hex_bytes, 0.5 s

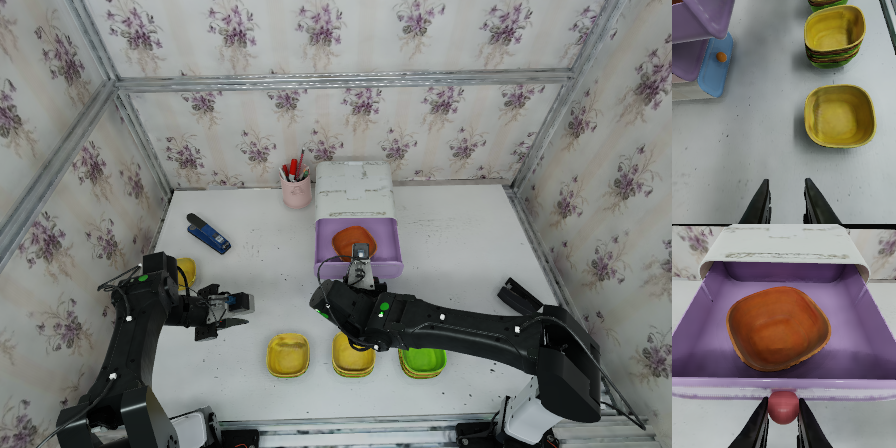R 51 693 422, 2 49 87, 100 -1 -1, 24. L -198 725 348, 68 69 26, 10 26 -96, 26. Camera 877, 0 77 64, 100 0 0

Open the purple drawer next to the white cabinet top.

78A7A270285D8147C9FFF800800800800800800B6D
